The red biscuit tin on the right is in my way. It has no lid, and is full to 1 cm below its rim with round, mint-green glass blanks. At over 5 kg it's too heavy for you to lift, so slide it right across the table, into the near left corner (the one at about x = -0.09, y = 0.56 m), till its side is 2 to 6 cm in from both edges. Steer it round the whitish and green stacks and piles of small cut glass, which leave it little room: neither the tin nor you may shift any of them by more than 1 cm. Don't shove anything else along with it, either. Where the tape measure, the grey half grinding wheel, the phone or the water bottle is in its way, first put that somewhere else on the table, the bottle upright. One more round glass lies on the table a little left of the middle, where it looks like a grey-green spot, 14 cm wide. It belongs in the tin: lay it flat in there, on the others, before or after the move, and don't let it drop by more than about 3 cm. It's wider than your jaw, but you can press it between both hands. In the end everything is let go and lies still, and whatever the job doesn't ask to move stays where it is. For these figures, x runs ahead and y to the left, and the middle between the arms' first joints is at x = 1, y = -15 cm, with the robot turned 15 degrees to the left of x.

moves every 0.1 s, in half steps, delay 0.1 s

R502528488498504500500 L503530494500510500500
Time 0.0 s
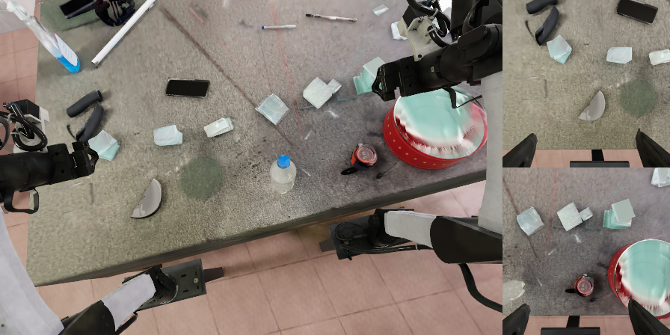C570 R570620336488588546597500524092 L401623299488587547598503520092

R502554478496508499500 L506558487500518500500
R501542480498508500500 L509552485500518498500
R504538476502512500500 L513554484502524498500
R502546476504512501500 L514560488504530499500
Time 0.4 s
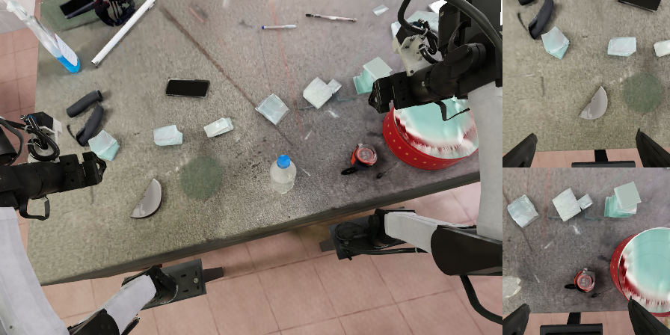C570 R571630333490590543598501521092 L400632297490588547599503515092

R502564466500514500500 L517576483503536496500
R502540478502510500500 L516552491503530496500
R502540478502512500500 L518552491505530497500
R502548478502512500500 L518558491506532499500
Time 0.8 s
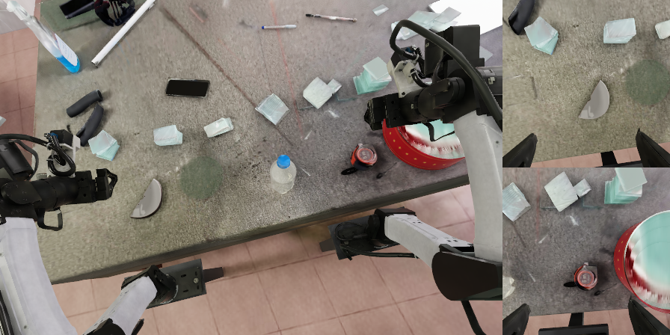C570 R571640328493590542599501516092 L401643294496588547600503503092

R501564470498514500500 L519574483505536497500
R501540480500512500500 L518550489505530497500
R501540482502512500500 L518550491507532497500
R503548480504514501500 L517558493508534499500
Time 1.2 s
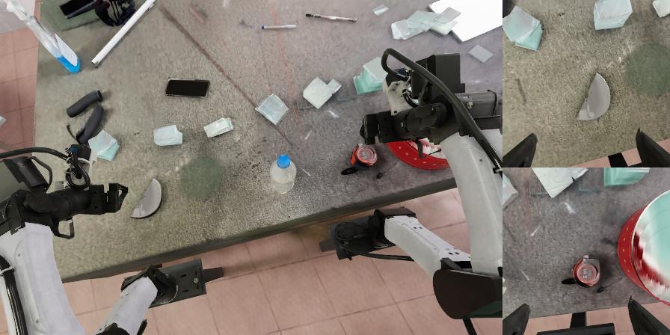C570 R571650324495592540599501511092 L402654291502589546600502491092

R503566470500514500500 L521576485507536497500
R503542482500512500500 L518550491505528497500
R503542484500512500500 L518548491507530497500
R503550484502514500500 L515556494509532497500
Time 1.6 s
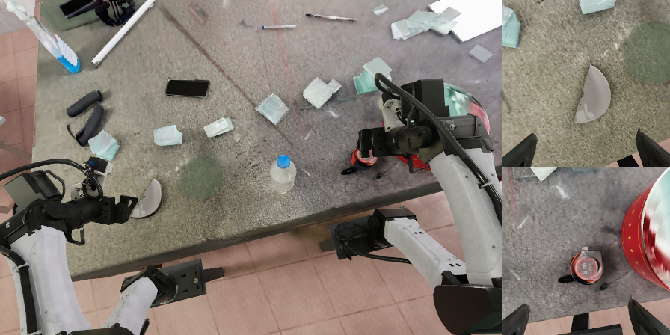C570 R571660319497592538600500506092 L403665289508589546598502479092

R502560474500514500500 L520572487507534495500
R501542482502512500500 L520554491505528495500
R501534494502510500500 L518544499507526495500
R502530502504510501500 L517538507507522497500
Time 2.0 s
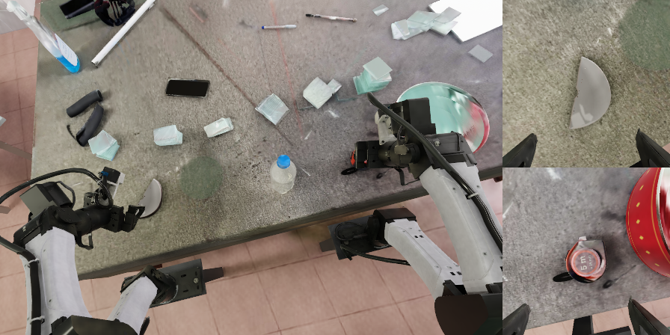C570 R572669315500593537600500501092 L404675287514588544595501468092

R502532502502508500500 L517540507505520495500
R502526502502508500500 L519534505505516495500
R501520504502506500500 L517528505505514495500
R499516504502506498500 L517522505505514495500
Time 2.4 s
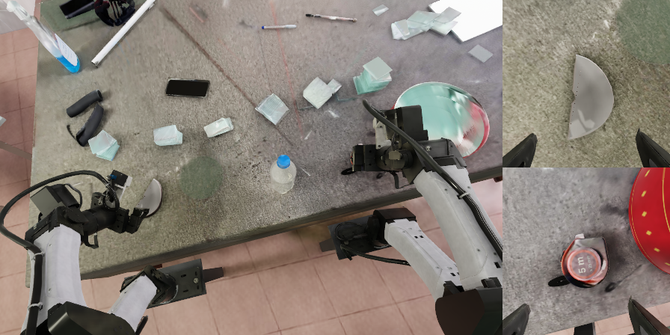C570 R572675315501593536600500498092 L404681287516588544593502462092

R499514504 L515520505505512495500
R501512504504506501500 L517520505505512495500
R501512504504506501500 L517520505505512495500
R501510504 L517518505503512492500
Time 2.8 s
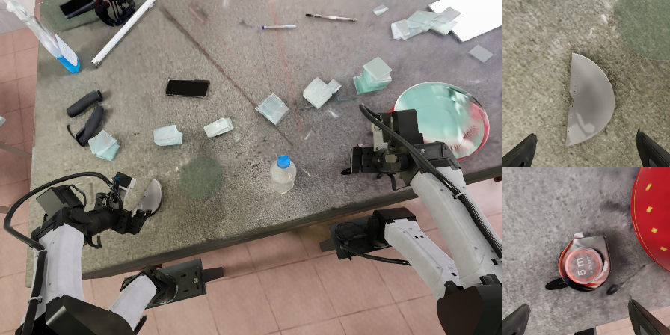C570 R572678315501593536600500497092 L404684287517588543591502459092

R501504504 L517512505503510492500
R501500506 L515506505505508495500
R501496506 L515502507505506495500
R501496506 L515502505505506495500
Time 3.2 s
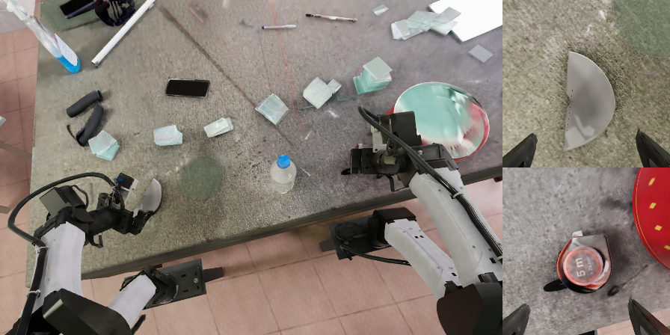C570 R572679315501593536600500497092 L405685287519589542591501458092

R501496506 L515500505505506495500
R501496506 L513500504505506495500
R501496506 L513500506505506495500
R501496506 L513500506505506495500
R501496504 L513500506505506495500
L513500504505506495500
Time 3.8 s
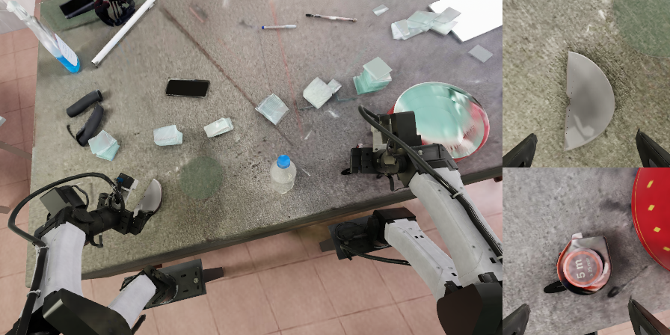C570 R572679315502593536600500496092 L405685287519589542591501458092

L513500504505506495500
L513502504505506495500
L511502504505504495500
L511502504503504496500
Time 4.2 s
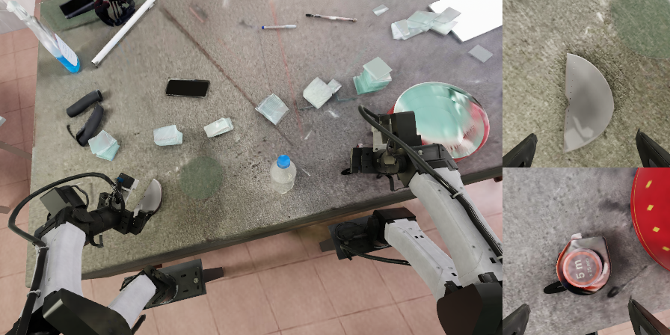C570 R572679315502593536600500495092 L405685287520588543590501457092

L510502502503504496500
L510502502
L510502502
L508502501
L508500501
L508500503
L510502504
L508500503
L508502501
L508500501
L508500501
R502494500498490500500 L508500503
R504488501496478499500 L508500503
R505480505496464499500 L508500501
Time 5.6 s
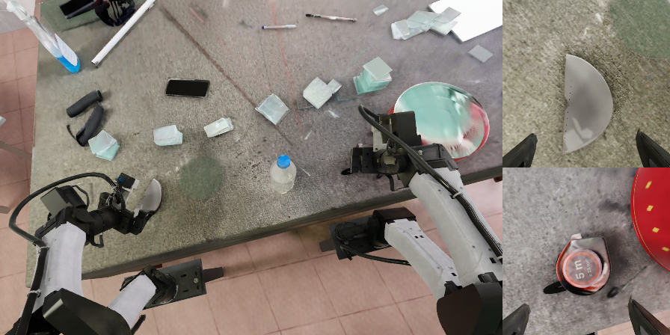C570 R573679315502593536600499497092 L406685288520588543590501457092

R503470509496452501500 L508502501
R495478515498452502500 L508502503
R489490516499456504500 L510502502
R487500514499464504500 L508500501
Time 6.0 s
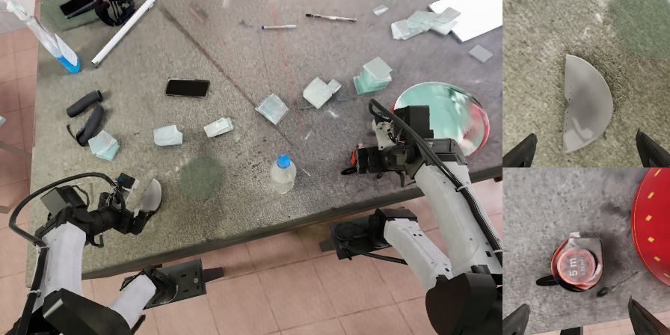C570 R575678315497595532599498514092 L406685288520588543590501457092

R491500519501468504500 L508500501
R491498519503472505500 L508500503
R492494513503480505500 L508500503
R492490511503486505500 L508500501
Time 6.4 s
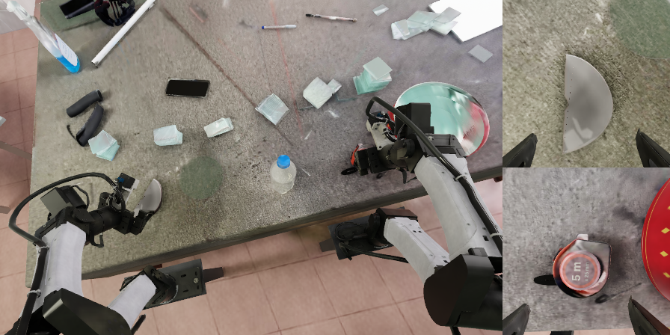C570 R574680316493596529597499525092 L406685288520588543590501457092

R492490509503490505500 L508500501
R494488509503494505500 L508500503
R494488509503494505500 L508500503
R494488509503496505500 L508500503
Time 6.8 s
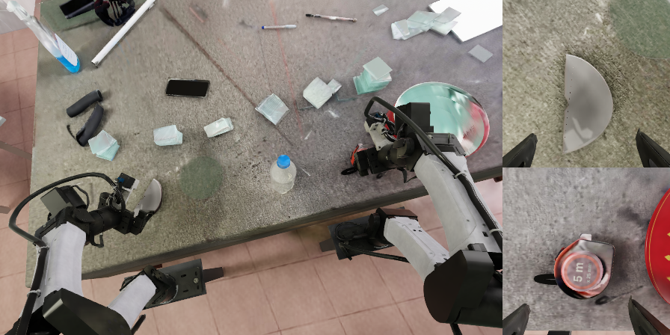C570 R574680316493596529596499527092 L406685288520588543590501457092

R494488509503496505500 L508500501
R494488509503496505500 L508500503
R494488509503496505500 L508502501
R494488509503496505500 L508502501
R494488509504496503500 L508502501
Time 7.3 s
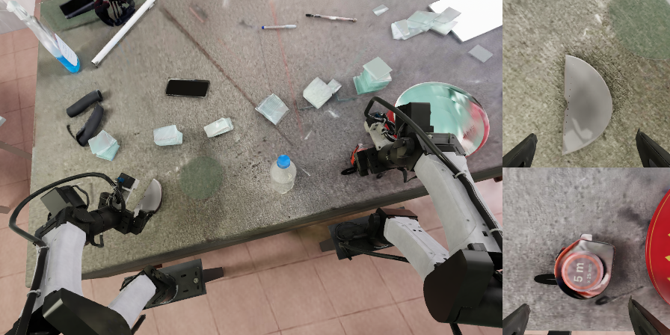C570 R574680317492595529596500528092 L406685288520588543590501456092

R495492507 L508502501
R497496504 L506500501
R498498502 L506500501
R498498502 L506500501
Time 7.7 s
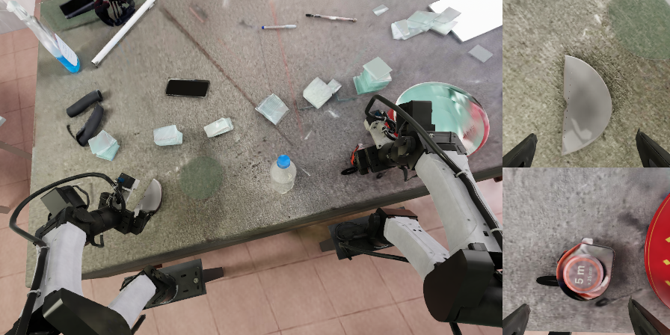C570 R574679317491595530596500528092 L406685288521588544590500456092

R498496502 L506502501
R498496502 L506502501
R498496502 L504502501
R498496502 L504500501
R498496502 L504500501
L504500501
L504500501
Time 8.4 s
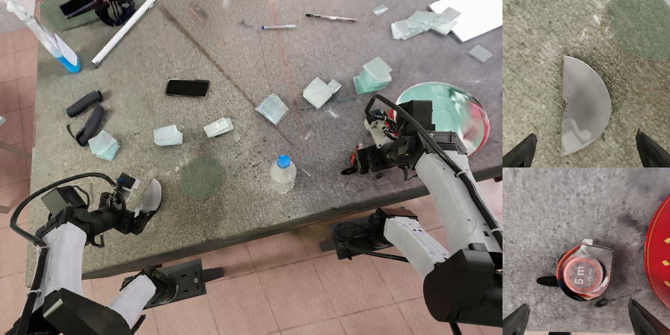C570 R574679318491595530596500529092 L406685288521588544590500456092

hold
hold
hold
hold
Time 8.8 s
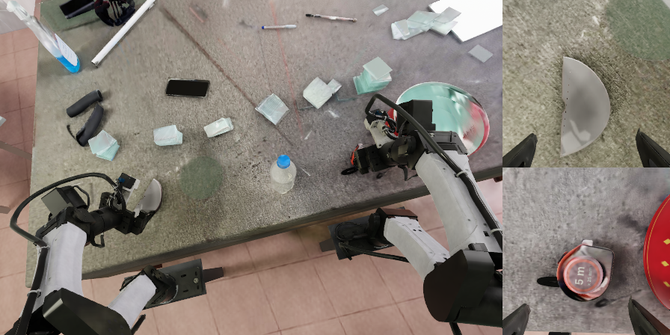C570 R574679318491595530596500529092 L406685288522587544590500456092

hold
hold
R499514504500510502500 L503512507
R497528506500522502500 L504522513502502498500
R496548510500522502500 L507534515
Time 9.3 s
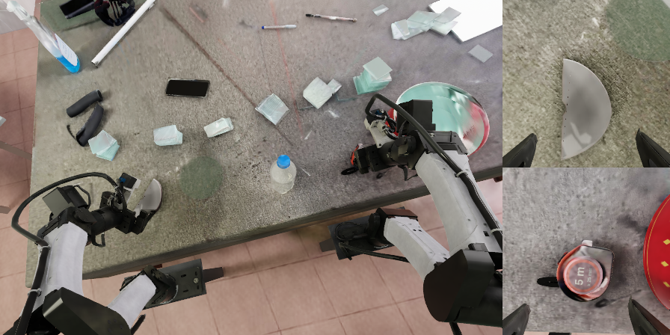C570 R573678320491594533596500527092 L407687289522587545589502454092

R498564500492518501500 L510534514
R502562490488512498500 L511526508
R504556489490508496500 L507522505496496497500
R504550489492508497500 L505518507496496497500
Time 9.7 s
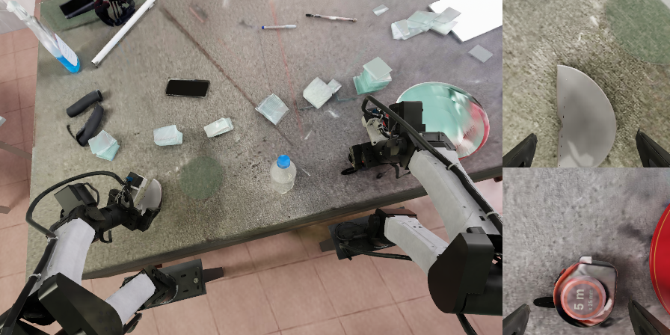C570 R572684322491594534597501522092 L408691291523586545588502452092

R504548489492506497500 L503518507496494497500
R504546487490506496500 L501516504496494497500
R505538485492506497500 L500512502496494499500
R505536485492506497500 L500512502496494499500
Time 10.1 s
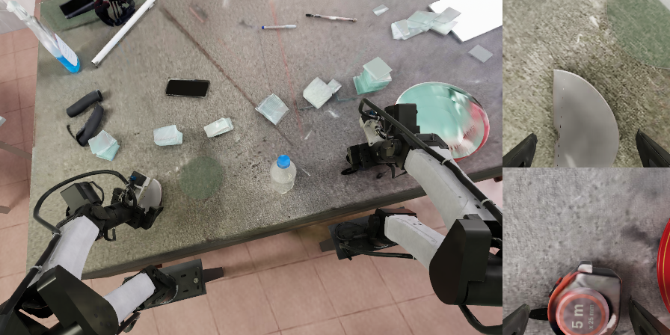C570 R572688324491594534598501522092 L409694293524586545588501452092

R505538485492506497500 L500514502496494499500
R504540487492506497500 L500516502496494499500
R505538483492504497500 L500514500494494499500
R505532481492504497500 L498508500496494499500
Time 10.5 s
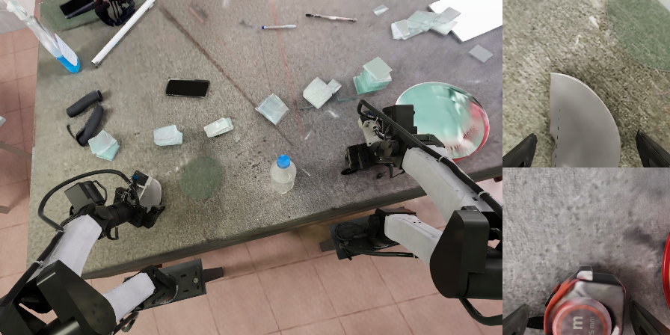C570 R572690325491594534598501522092 L410695294524586545588501452092

R505528481492504497500 L494506499496494501500
R505526481492504497500 L494504497496494501500
R505524481492504497500 L494504497496496501500
R505524481492504497500 L494504497496496501500
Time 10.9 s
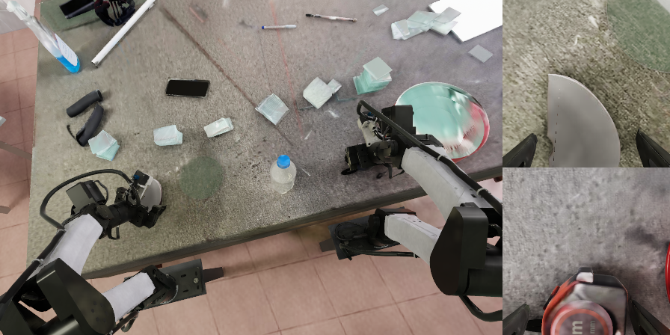C570 R572691325491594533598501521092 L410696294524586545588500452092

R505524481492504497500 L494504497496496501500
R505524481492504497500 L494504497496494501500
R505522481494504497500 L494504497496494501500
R505522481494504497500 L494502497
R505518485494504497500 L492502497
R504514489496504497500 L494502497
R504514490496504497500 L494502497
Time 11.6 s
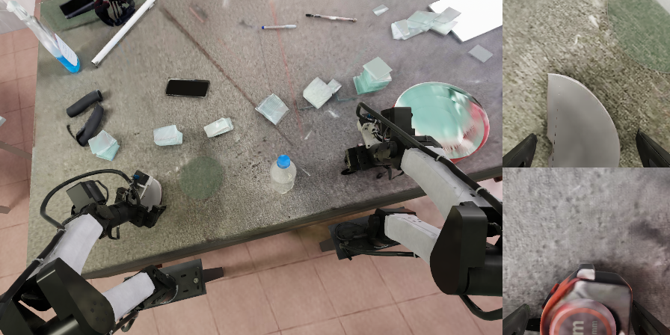C570 R572692323491594532598502521092 L410696294524586545588500453092

R504514490496504497500 L494502497
R504514490496504497500 L492502499
R504512490 L492502499
R504512489 L494502499
R504512490 L494502499
R502510490 L494502499
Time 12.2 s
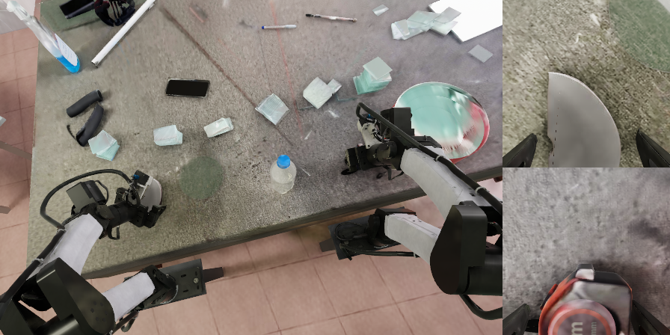C570 R572693323492594532598501520092 L410696294524586545589500454092

R501510492 L496502499
R501510492 L496502499
R504510490 L496502499
R504510490 L496502499
R502510490 L494502499
R503510492 L496500499
R503508492
R503508492
R503508492
R503508492498502498460 L498500500500500500460
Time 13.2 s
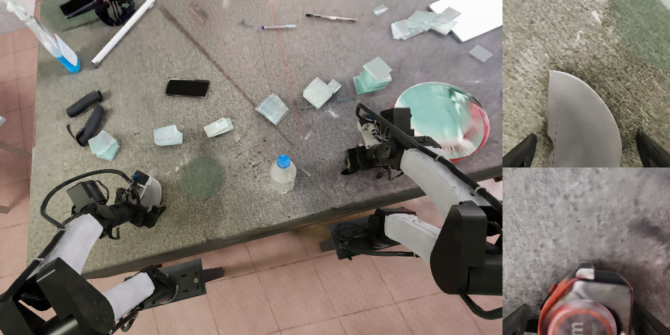C570 R572693323492594532598501520092 L410696294523587544589500454092

R503508492498502498460 L498500500500500500460
R499508492498502500481 L498500500500500500479
R499508492498502500481 L500500500500500500485
R499508492498500500481 L500500500500500500485
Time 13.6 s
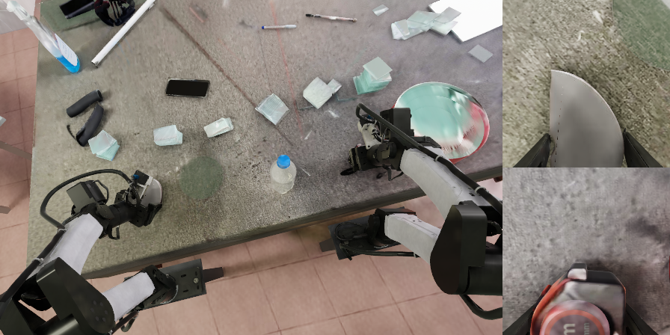C570 R573693323493595532598500520072 L409696294523587544589500454066

R499508492 L500500500500500500485
R499508492
R499508492
R499480492 L500476500
R499454492 L500454500
R500414500 L495422505
R500380522510500500490 L486394522511500506490
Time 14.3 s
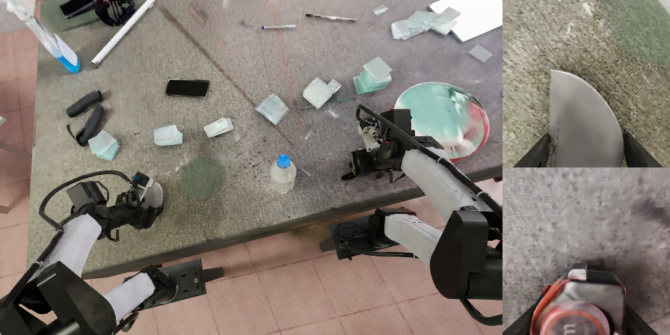C570 R573691317493597522598502520072 L412694289526589538589493455066

R504356547520500499490 L479378541517500509490
R506354546520500499490 L477376549517500509490
R519380554516500499490 L479398563515500507490
R531400566514498498490 L477418575513500506490
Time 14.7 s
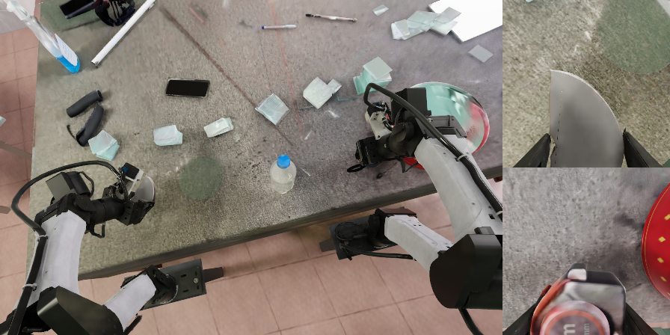C570 R573671321493596526598501519072 L409678294524588540589497454066

R532426562512496500490 L480442568510500504490
R535450565510494502490 L483462566506498501490
R538464572510492502490 L481472572506498501490
R538470572508492501490 L481474572508498501490
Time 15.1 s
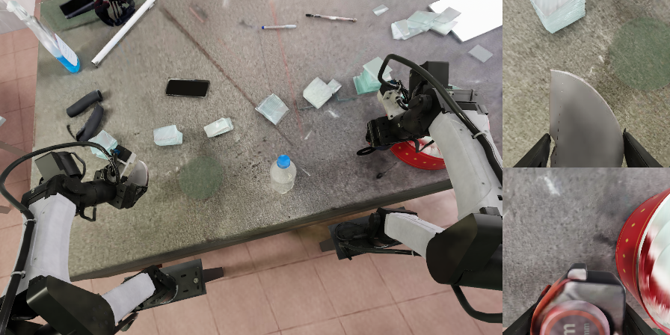C570 R580666330494596526598501518072 L407674303524589540589497454066

R540470576510490502490 L478474579510498502490
R545468583514490502490 L477472583510498502490
R541470580514492502490 L478472579512498502490
R543472580514492500490 L478474579510498504490
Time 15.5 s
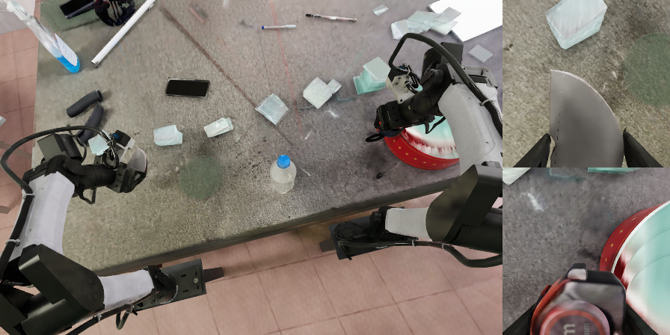C570 R587666340493597525598502520072 L404675314524588540589497454066

R545472583512490500490 L477474583510500504490
R543470579514492500490 L480474580510500504490
R545470579514492502490 L480474580510500502490
R547470581512492502490 L477474583510498502490
